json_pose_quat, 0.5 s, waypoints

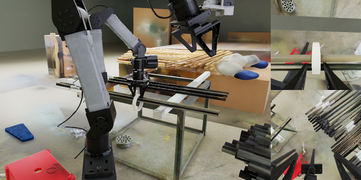R 269 -270 303, 46 1 -89, 1 -100 -1, 95. L 216 269 10, -1 0 -100, 77 -64 -1, 45. Camera 7 -765 354, 18 94 -29, 98 -19 0
{"right": {"position": [0.269, -0.270, 0.303], "rotation": [0.004, -0.972, -0.002, -0.236], "gripper": 0.095}, "left": {"position": [0.216, 0.269, 0.010], "rotation": [0.001, -0.906, -0.424, 0.007], "gripper": 0.045}}

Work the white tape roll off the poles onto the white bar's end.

{"left": {"position": [0.218, 0.269, 0.010], "gripper": 0.000}}
